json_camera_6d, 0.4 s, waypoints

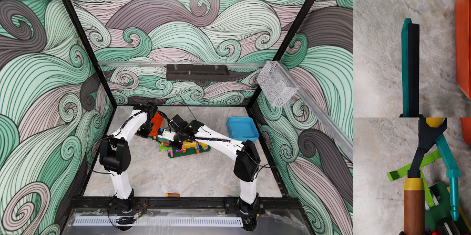R -34 156 826, -46 46 76, 27 -74 61, 16. L -192 113 874, -21 59 78, 26 -74 62, 12. Camera 887, 1 -65 -76
{"right": {"position": [-0.034, 0.156, 0.826], "rotation": [-0.845, -0.486, -0.223, 0.267, -0.744, 0.612], "gripper": 0.016}, "left": {"position": [-0.192, 0.113, 0.874], "rotation": [-0.942, -0.337, 0.002, 0.265, -0.737, 0.622], "gripper": 0.012}}

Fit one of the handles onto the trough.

{"right": {"position": [-0.037, 0.153, 0.825], "rotation": [-0.837, -0.494, -0.237, 0.266, -0.745, 0.612], "gripper": 0.031}, "left": {"position": [-0.189, 0.113, 0.873], "rotation": [-0.943, -0.334, 0.006, 0.265, -0.737, 0.622], "gripper": 0.000}}
